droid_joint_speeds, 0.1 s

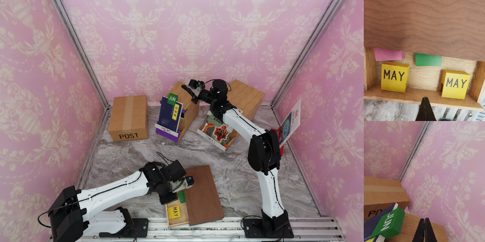R joints 25 129 115 17 -35 -29, 553 53 327, 51 86 3, 73 -45 51, 0. L joints -57 71 48 -56 3 15, 115 108 91, 6 -19 -98, -95 -32 0, 0. Camera -122 61 885, 63 0 -77, 0 -100 0

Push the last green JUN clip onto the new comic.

[0.00, 0.00, 0.00, 0.00, 0.00, 0.00, 1.00, 0.00, 0.16, -0.33, 0.47, 0.00, 0.00, 1.00]
